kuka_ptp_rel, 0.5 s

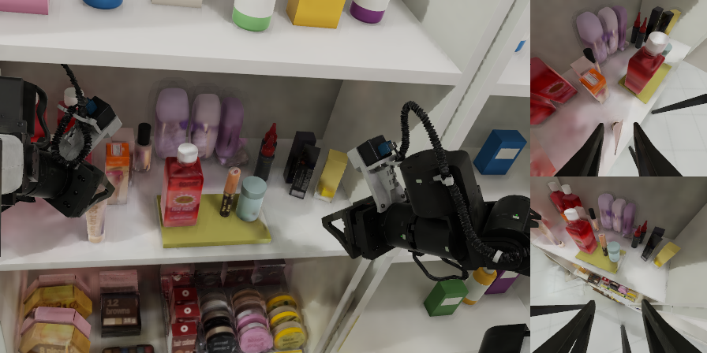R joints 46 51 33 -21 18 13, 236 -139 166, 74 32 -59, 41 -91 1, 59. L joints -3 82 45 -12 35 32, 347 195 124, 50 -60 -62, -76 -65 2, 38. Camera -250 209 703, 69 -30 -66, -22 -95 21

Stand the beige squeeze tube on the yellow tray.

R: GRIP(59.7)
L: PTP_REL {A1 0.00, A2 0.06, A3 -0.02, A4 0.00, A5 -0.01, A6 -0.01}
L: GRIP(37.6)
